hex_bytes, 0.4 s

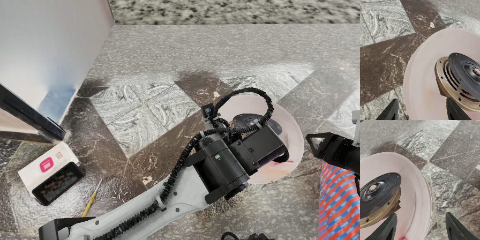R 386 428 185, -5 67 74, 94 27 -18, 62. L 108 440 196, 10 73 68, 93 -31 20, 61. Camera 698, 0 86 51, 100 0 0

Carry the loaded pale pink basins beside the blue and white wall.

66781FABB86476882856F66373FAA484C76E84051C
